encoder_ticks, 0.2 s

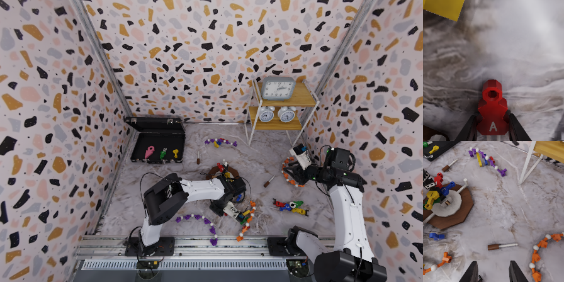R joints -20 59 59 -58 -39 -43, 257 -283 238, 61 45 -65, 59 -81 0, 29. L joints -63 111 72 -51 0 64, 156 1 16, 0 0 -100, -80 60 0, 33. Camera -129 62 879, 64 -2 -77, 0 -100 2
1821,2718,2724,1391,1601,1556,29,1332,3314,2868,1463,2044,2779,33

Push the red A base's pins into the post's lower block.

1821,2718,2724,1391,1601,1556,30,1331,3286,2908,1388,2041,2778,0
